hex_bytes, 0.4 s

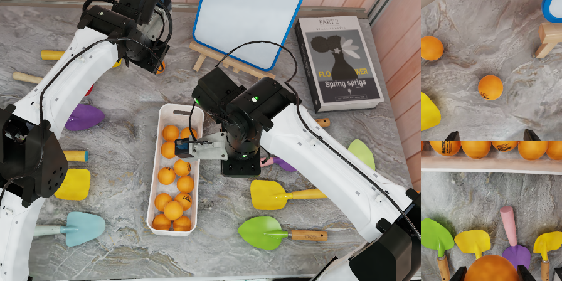R 111 697 253, 4 100 6, -1 -6 100, 39. L -73 739 520, 19 88 44, 88 5 -47, 54. Camera 856, 8 92 39, 100 -9 0

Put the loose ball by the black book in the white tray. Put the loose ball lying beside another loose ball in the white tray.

BC46A581B8088657DEA037868128FF80C8137C36A1
